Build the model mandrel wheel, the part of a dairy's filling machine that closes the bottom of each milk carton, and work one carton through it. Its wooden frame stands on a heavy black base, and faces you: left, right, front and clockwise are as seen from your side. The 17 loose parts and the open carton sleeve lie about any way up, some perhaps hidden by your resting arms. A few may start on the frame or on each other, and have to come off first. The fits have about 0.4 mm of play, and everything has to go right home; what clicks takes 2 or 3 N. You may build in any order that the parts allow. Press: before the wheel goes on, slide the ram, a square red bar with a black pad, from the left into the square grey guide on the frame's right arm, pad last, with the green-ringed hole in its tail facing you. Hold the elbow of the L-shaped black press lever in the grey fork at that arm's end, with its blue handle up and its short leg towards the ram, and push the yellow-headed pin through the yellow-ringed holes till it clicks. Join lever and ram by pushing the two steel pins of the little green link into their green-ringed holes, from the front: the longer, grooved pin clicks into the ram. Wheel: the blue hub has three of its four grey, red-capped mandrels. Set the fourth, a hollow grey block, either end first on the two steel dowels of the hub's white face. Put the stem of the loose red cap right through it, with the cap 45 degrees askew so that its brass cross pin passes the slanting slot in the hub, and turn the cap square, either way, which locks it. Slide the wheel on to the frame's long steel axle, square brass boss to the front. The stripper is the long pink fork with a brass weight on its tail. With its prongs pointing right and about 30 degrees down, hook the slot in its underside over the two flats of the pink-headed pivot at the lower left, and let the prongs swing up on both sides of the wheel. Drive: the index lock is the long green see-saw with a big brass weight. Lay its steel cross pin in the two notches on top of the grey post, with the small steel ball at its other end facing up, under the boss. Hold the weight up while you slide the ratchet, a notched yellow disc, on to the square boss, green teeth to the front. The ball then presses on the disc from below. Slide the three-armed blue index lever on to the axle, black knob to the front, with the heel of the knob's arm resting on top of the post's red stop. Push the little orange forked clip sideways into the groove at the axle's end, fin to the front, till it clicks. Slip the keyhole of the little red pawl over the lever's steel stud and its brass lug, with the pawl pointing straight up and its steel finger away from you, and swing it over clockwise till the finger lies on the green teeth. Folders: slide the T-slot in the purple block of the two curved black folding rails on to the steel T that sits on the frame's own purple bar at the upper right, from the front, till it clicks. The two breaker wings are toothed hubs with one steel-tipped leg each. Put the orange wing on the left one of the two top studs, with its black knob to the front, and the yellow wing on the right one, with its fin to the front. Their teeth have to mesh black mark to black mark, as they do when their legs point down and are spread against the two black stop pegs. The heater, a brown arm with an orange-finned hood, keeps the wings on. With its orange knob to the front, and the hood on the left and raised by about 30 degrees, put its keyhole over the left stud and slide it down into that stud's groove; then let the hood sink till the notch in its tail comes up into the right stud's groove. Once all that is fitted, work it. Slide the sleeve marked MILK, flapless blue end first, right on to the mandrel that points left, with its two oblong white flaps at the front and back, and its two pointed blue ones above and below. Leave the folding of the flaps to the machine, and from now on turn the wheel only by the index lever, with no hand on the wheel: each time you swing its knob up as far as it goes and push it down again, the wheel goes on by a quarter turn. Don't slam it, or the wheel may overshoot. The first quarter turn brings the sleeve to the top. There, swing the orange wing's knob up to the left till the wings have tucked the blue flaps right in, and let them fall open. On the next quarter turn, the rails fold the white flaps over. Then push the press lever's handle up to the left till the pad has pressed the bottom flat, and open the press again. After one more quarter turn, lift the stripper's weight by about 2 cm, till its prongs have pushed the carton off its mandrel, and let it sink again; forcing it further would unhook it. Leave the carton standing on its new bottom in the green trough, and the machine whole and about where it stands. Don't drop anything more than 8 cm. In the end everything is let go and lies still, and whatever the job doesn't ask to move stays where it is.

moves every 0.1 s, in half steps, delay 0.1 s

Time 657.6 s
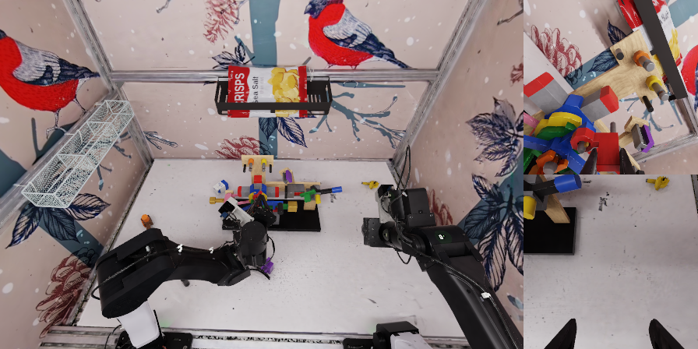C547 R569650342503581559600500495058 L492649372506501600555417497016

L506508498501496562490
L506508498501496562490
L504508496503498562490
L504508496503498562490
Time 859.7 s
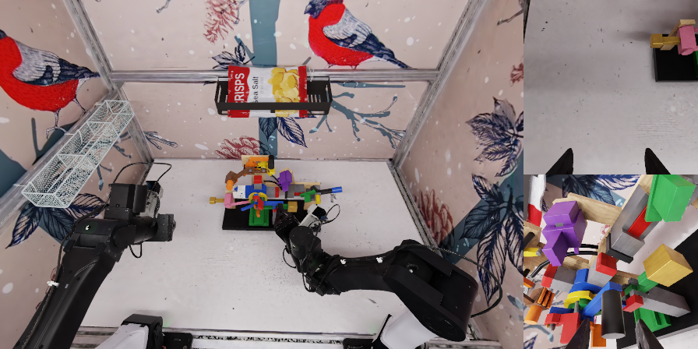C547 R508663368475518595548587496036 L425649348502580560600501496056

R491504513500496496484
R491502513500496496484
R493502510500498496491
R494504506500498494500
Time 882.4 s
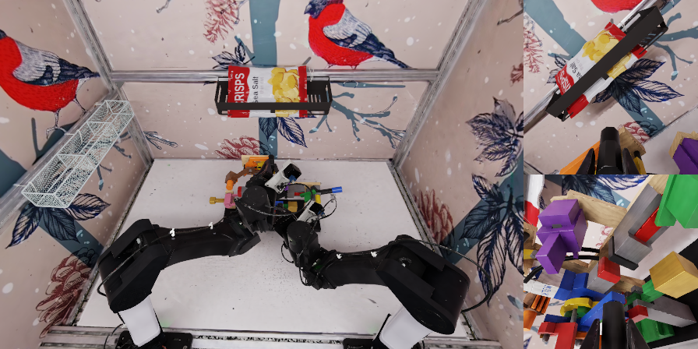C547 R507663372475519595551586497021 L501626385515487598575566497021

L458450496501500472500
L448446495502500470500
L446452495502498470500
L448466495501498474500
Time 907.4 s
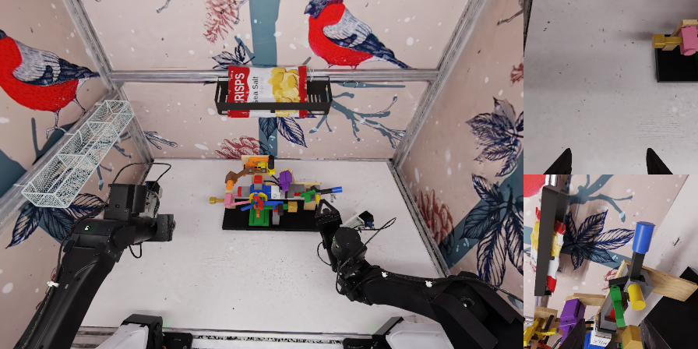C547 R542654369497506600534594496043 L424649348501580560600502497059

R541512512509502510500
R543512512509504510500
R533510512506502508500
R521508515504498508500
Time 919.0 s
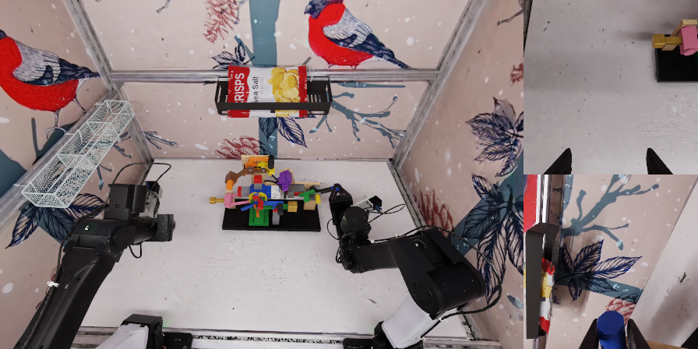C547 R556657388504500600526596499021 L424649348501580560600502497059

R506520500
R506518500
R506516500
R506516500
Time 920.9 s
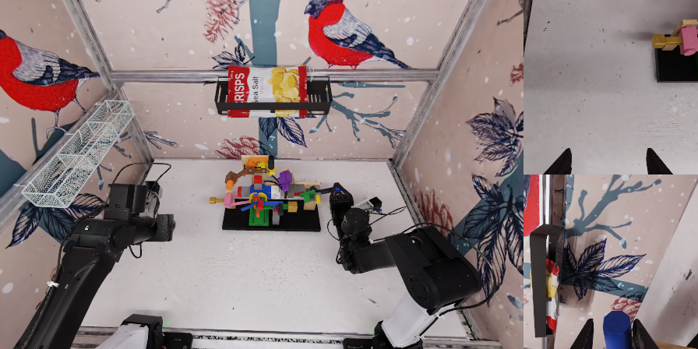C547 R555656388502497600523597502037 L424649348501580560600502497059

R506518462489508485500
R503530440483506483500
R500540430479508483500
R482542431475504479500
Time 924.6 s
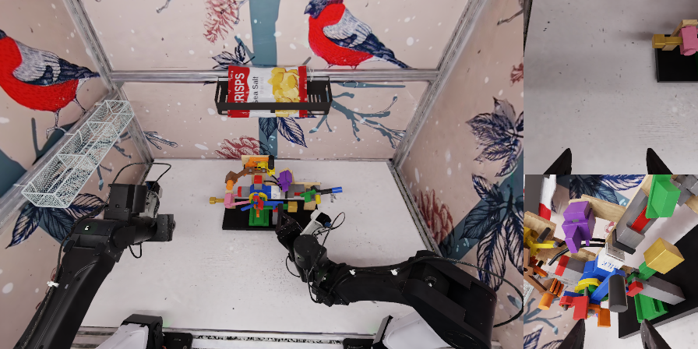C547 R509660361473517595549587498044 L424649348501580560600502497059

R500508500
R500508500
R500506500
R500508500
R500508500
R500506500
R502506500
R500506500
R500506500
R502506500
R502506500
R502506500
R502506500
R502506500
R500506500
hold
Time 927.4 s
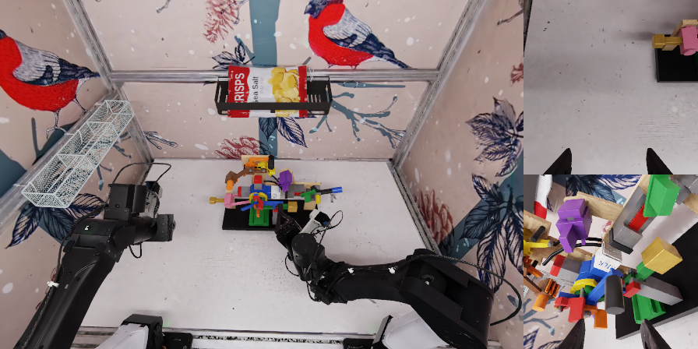C547 R509662363474518595550587497044 L424649348501580560600502497059

R491506526
R491500522502496502492
R491494519504496502492
R491494520504496502494
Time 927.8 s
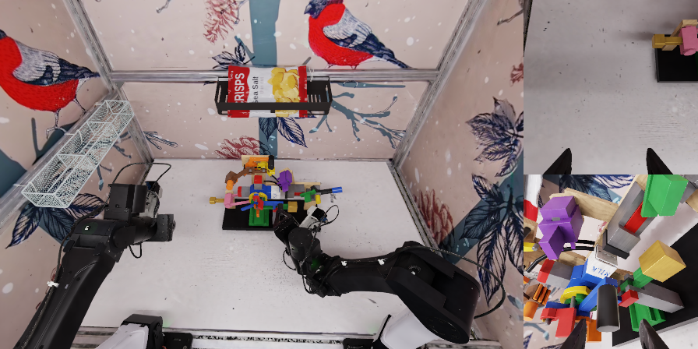C547 R508664367475520595551586495039 L424649348501580560600502497059

R491494519
R493494516504496502483
R493494516504498500484
R495492512504498500491
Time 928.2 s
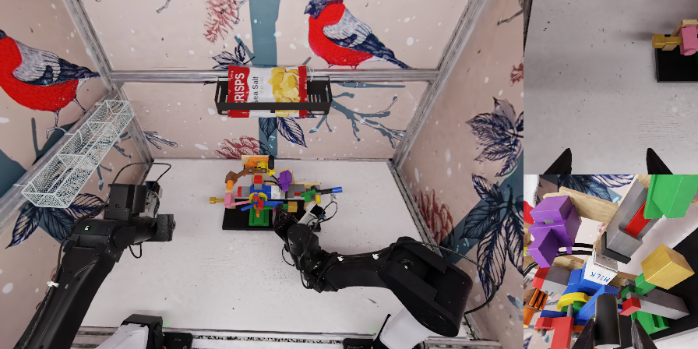C547 R508664370475520595550587495025 L424649348501580560600502497059

R496500508
R498498504
hold
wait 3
R498500498499498488500
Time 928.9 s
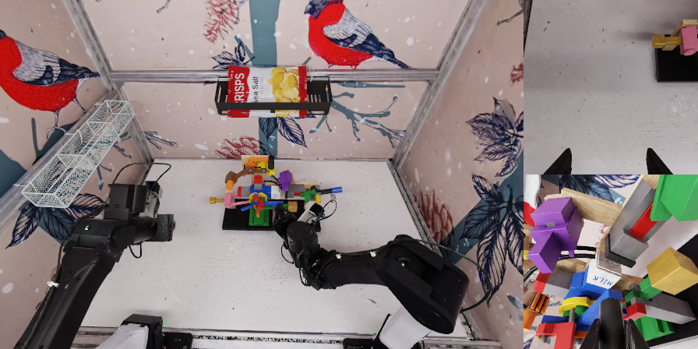C547 R507664371475519595550587496021 L424649348501580560600502497059

R498500496497498478500
R494482496494500464500
R492462494494502454500
R488440493497504450500
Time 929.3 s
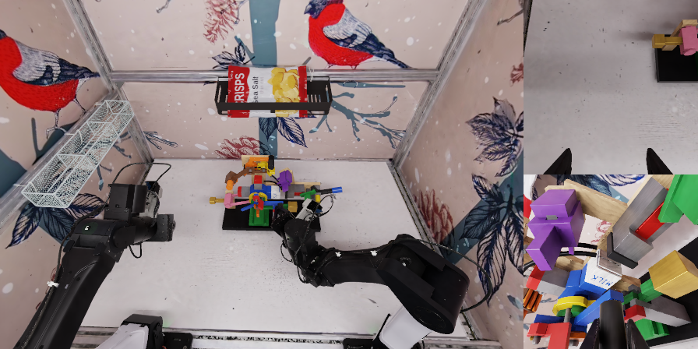C547 R506663373476523594558581495021 L424649348501580560600502497059

R477430489497502446500
R469440488497502442500
R465454490495504440500
R461472488495506438500
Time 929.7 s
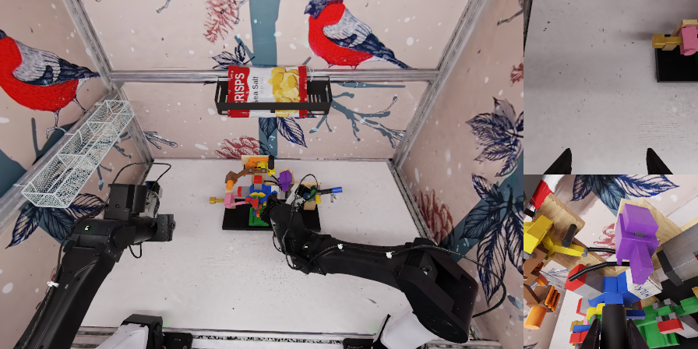C547 R499650373480526595574567497021 L424649348501580560600502497059

R461492490493506438500
R476514491491506448500
R483520491492506454500
R488518493494508464500
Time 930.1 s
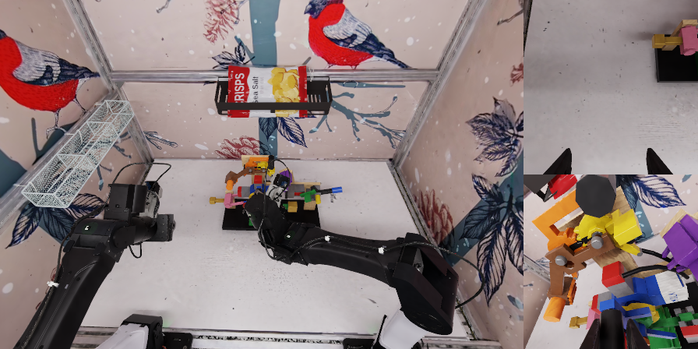C547 R491645373486530594587549497021 L424649348501580560600502497059

R484512493496506470500
R483508491499504474500
R489506491499504478500
R498504492499504484500
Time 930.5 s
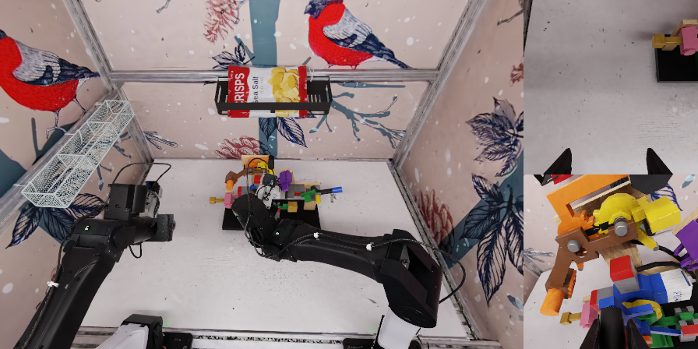C547 R487646373490533594592538496021 L424649348501580560600502497059

R496504492499504488500
R494502494499504488500
R488502495499504490500
R488502493501504490500
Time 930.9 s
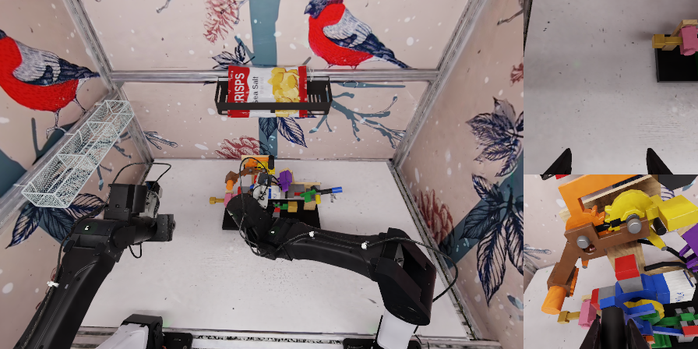C547 R485646374492534594594534495021 L424649348501580560600502497059

R489502489500502492500
R489502489
R489502489
R489502489
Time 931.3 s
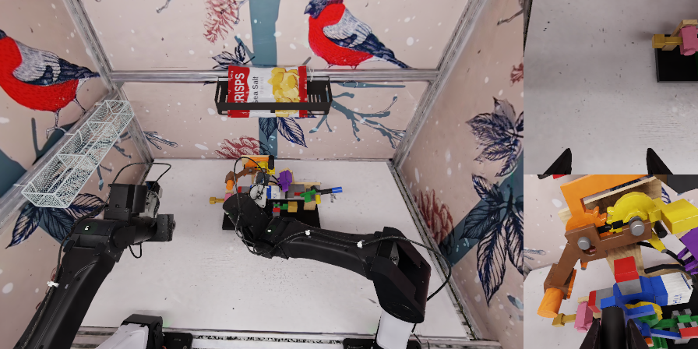C547 R485646374496534594595531493021 L424649348501580560600502497059

R489502489
R489502489
R489502489
R489500491
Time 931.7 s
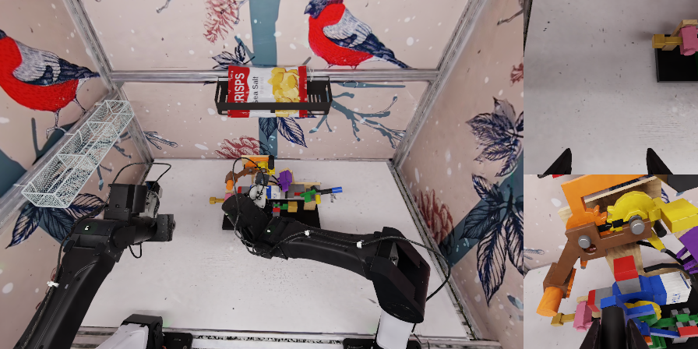C547 R485646374497534594595529493021 L424649348501580560600502497059

R490500493
R490500495
R490500495
R490500495
R490500495
R490500495
R490500495
R490500495
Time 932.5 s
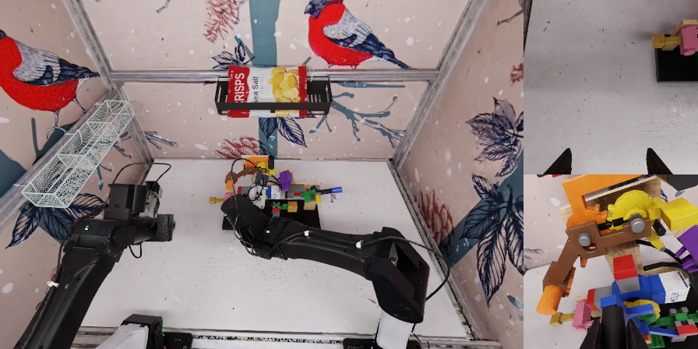C547 R485646374497534594596529493021 L424649348501580560600502497059

R492498494
R494498496
R494498496
R494498496
R494498496
R494498496
R494498496
R494498496
R494498496
R500496500500498508500
R506494504501498514500
R516492501501496522500
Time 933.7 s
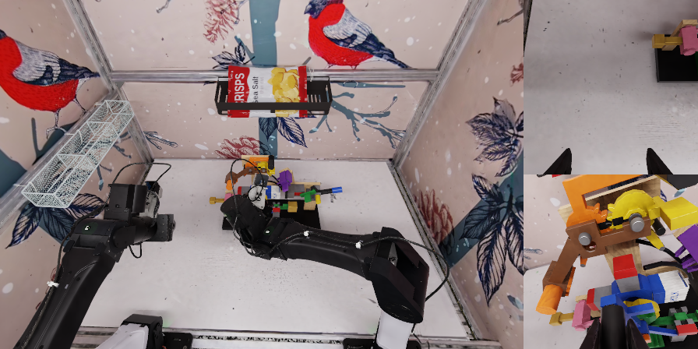C547 R485646373497534594595529492021 L424649348501580560600502497059

R528490501504496530500
R540488500504496536500
R556482507506502538500
R569482514506508536500
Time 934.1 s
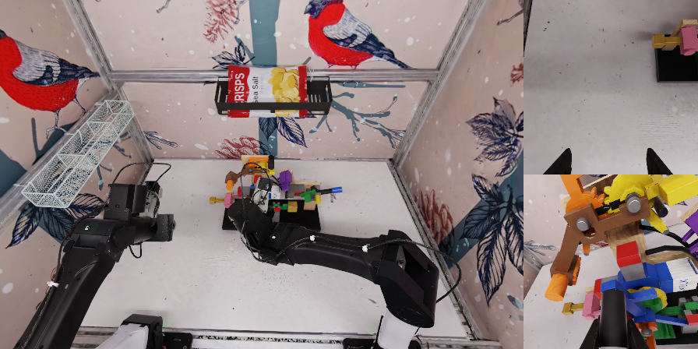C547 R484648370486534593592540499021 L424649348501580560600502497059

R579486520506512534500
R583494524506514534500
R585500522506516532500
R581508520506516532500
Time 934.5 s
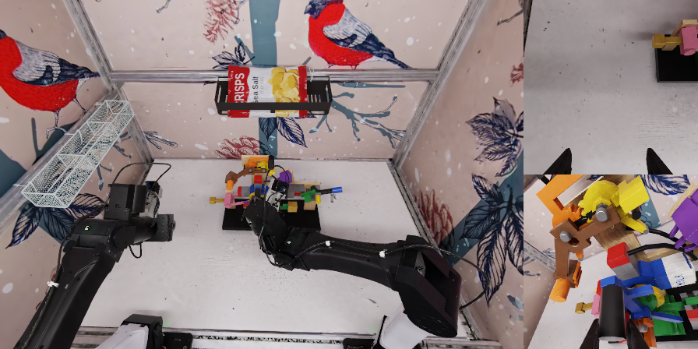C547 R489647370478531593584555501021 L424649348501580560600502497059

R579510520506516532500
R581518520504516530500
R581526520501516528500
R579534520501516526500
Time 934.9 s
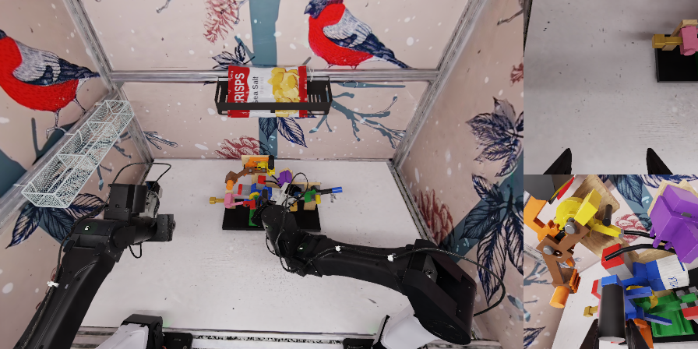C547 R494649369473526593573568502021 L424649348501580560600502497059

R575534518501516528500
R567526516506516532500
R561520519506516534500
R557520519508516534500
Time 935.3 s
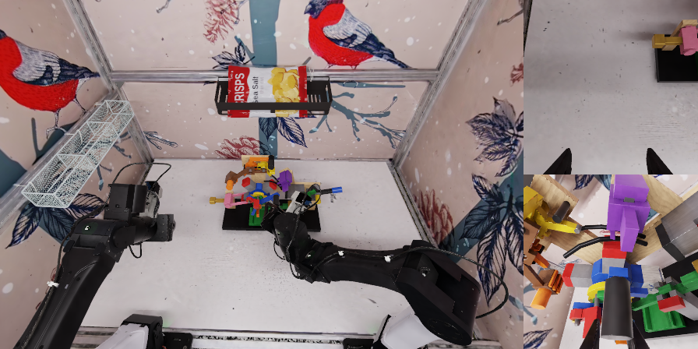C547 R499656369471524592564577500021 L424649348501580560600502497059

R555528521506516534500
R551526519503516524500
R549524519503516518500
R547518520503516514500
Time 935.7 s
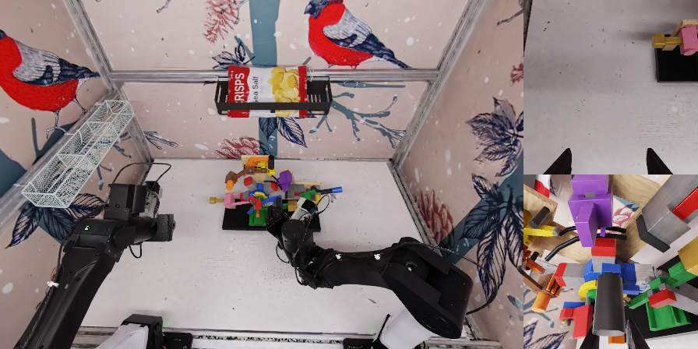C547 R500660369467519593552585501021 L424649348501580560600502497059

R549526519501518510500
R551532517498518508500
R551524517500518506500
R553524517500518502500
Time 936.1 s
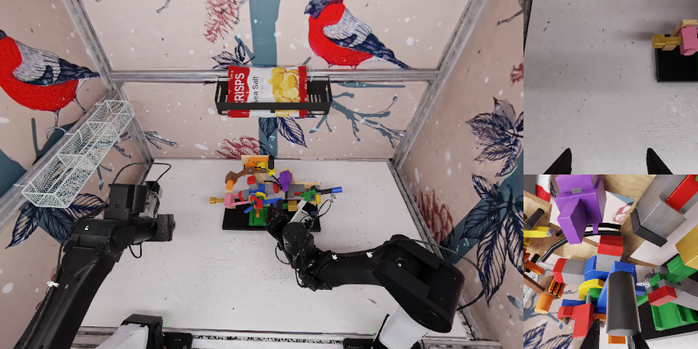C547 R500661369466516593546589501021 L424649348501580560600502497059

R553526517498518500500
R553530517498518498500
R553530517496518498500
R553526517498518496500
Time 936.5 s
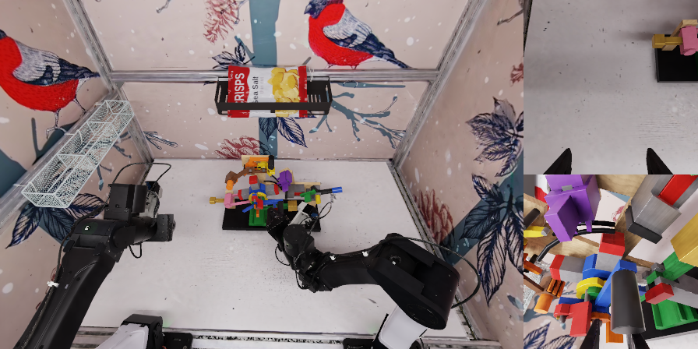C547 R500663369466515593544590501021 L424649348501580560600502497059

R553522517498518496500
R555518517498518496500
R555518517498518494500
R555518517498518494500
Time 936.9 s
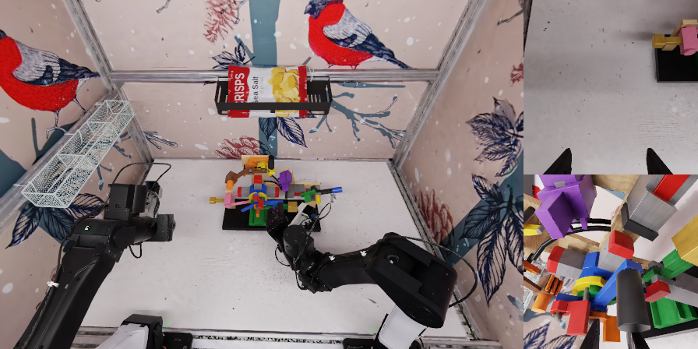C547 R500663369465515593543590501021 L424649348501580560600502497059

R555518517498518494500
R555518517498518494500
R555518517498518494500
R555518517498518494500
R555518517498518494500
R549514515500518496500
R533502512502514498500
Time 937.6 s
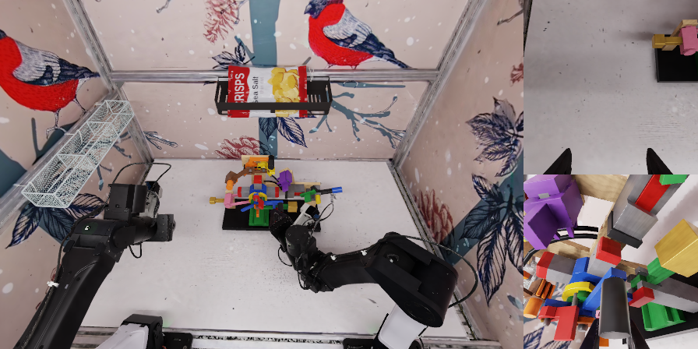C547 R503665370468517593544590499021 L424649348501580560600502497059

R520504505500510496500
R516506503500508496500
R514506503500506496500
R514506503500506496500
R514506503498506496500
R514508501498506496500
R512508501498506496500
R512508501498506496500
R512508501498506496500
R512508501498506496500
R512508501498506496500
R512508501498506496500
R512508501498506496500
R512508501498504496500
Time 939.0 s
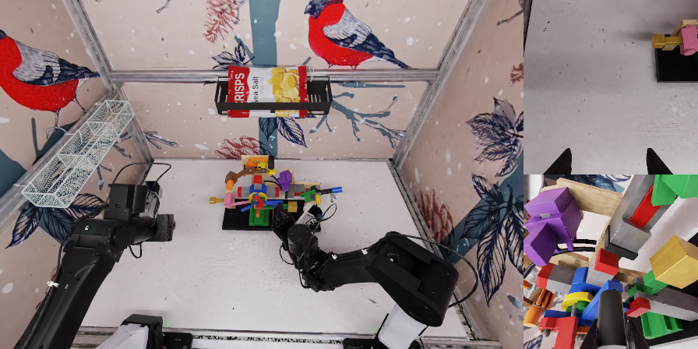C547 R505665371471516594544590499021 L424649348501580560600502497059

R510508501
R508508500
R508508500
R506508500
